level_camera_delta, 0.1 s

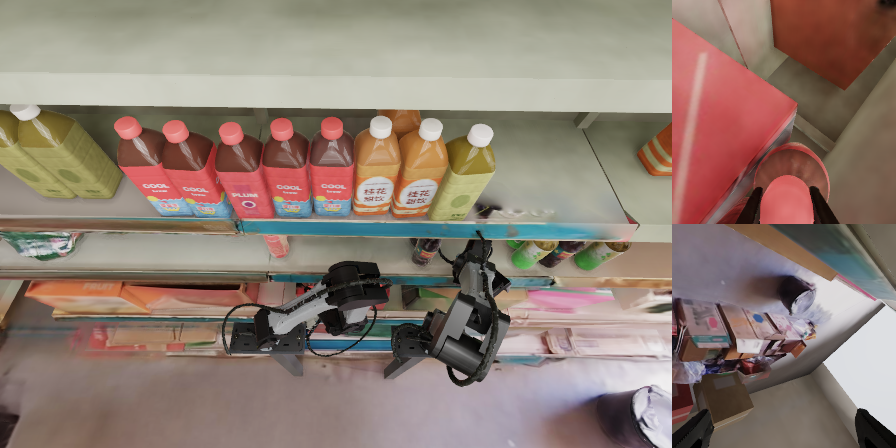R 446 910 282, 65 74 -17, 70 -49 52, 92. L -88 1064 363, -50 43 75, -65 -76 1, 29. Camera 1297, 0 86 51, 100 0 0

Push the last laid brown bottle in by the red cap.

R500500500500500500501 L507497512502504501471
